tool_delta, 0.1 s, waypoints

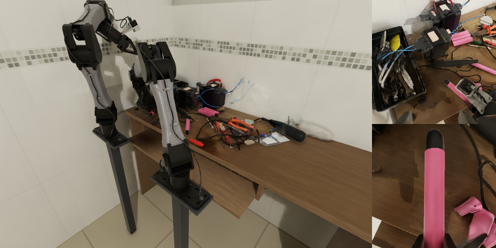R -168 419 890, 20 87 44, 95 -5 -32, 19. L -249 143 987, 71 65 28, 38 -1 -93, 47. Camera 490, 0 49 87, 100 0 0

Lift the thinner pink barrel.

R508514479522500469488 L500500500500499499499
